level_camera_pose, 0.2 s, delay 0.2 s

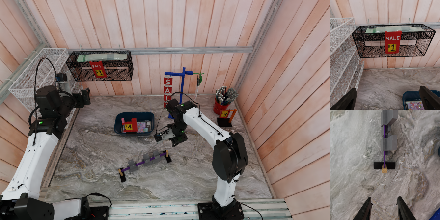R 36 742 403, -24 97 -10, -40 0 92, 37. L -388 504 529, -3 25 97, 100 0 3, 90. Camera 893, 0 77 64, 100 0 0
R509685351476597490460500592037 L403626382497525597600500503090

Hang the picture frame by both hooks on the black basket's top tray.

R509685352476597492465499594077 L403626382497525597600500503091
